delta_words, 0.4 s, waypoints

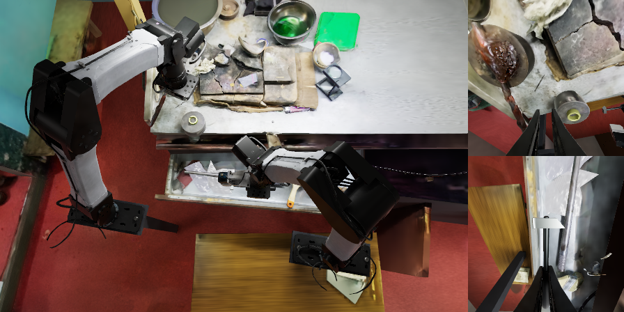R 63 852 166, -10 99 -4, 7 5 100, 10. L -153 712 406, -4 100 4, 90 6 -43, 20. Camera 792, 0 95 30, 100 0 0

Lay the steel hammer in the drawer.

R left 9 down 70 away 7 tipaway 3 cw 1 close 4 L left 2 down 3 away 11 tipaway 2 cw 21 close 3
